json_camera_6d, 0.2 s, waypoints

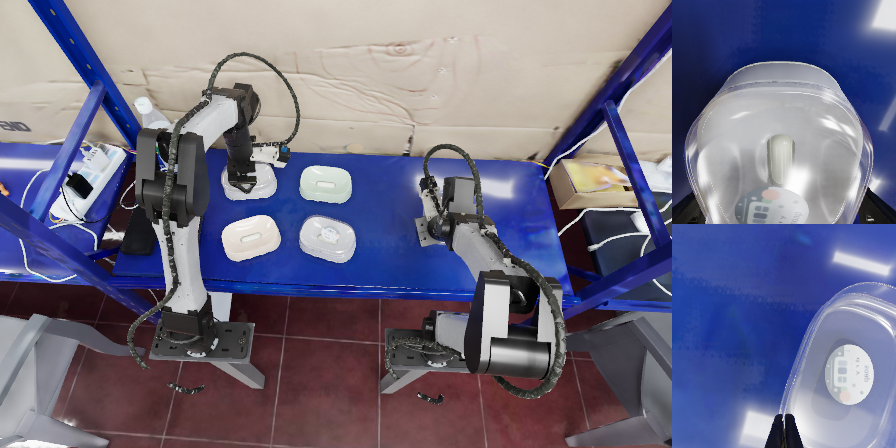R 220 7 918, -8 -1 100, 97 -23 7, 3. L -228 -126 973, -6 48 88, 11 88 -47, 92. Camera 848, 2 -48 -88
{"right": {"position": [0.220, 0.007, 0.918], "rotation": [-0.229, -0.973, -0.032, 0.970, -0.231, 0.072], "gripper": 0.003}, "left": {"position": [-0.228, -0.126, 0.973], "rotation": [0.992, -0.074, 0.104, 0.115, 0.877, -0.467], "gripper": 0.092}}

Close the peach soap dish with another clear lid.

{"right": {"position": [0.220, -0.015, 0.885], "rotation": [-0.206, -0.971, -0.121, 0.974, -0.215, 0.064], "gripper": 0.000}, "left": {"position": [-0.225, -0.151, 0.936], "rotation": [0.993, -0.101, 0.057, 0.115, 0.920, -0.374], "gripper": 0.093}}
